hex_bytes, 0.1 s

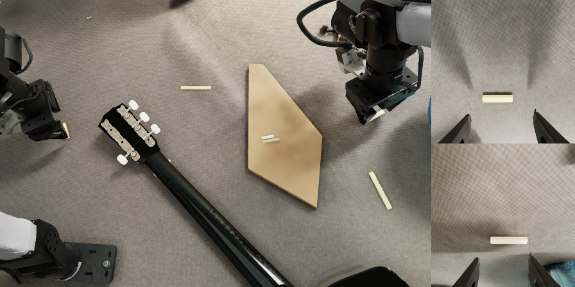R 195 670 282, 10 97 -20, 89 1 45, 51. L -453 669 305, 0 100 1, -38 -1 92, 65. Camera 706, -15 93 33, 99 16 0

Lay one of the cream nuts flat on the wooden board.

80080080080080080070880080A81B7FD7F7805474
